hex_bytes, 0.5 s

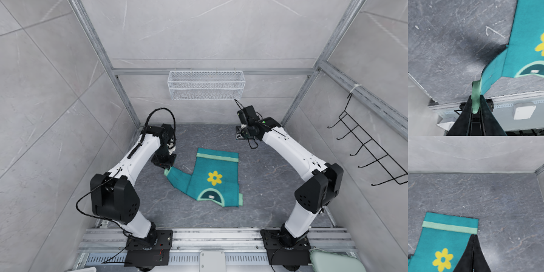R 209 571 492, 4 80 59, 100 -3 -2, 0. L -182 640 328, -1 100 -7, 98 0 -21, 11. Camera 799, 0 77 64, 100 0 0

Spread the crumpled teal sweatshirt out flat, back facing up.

800800800800800800FFF807669B1F7E68207D2FFF
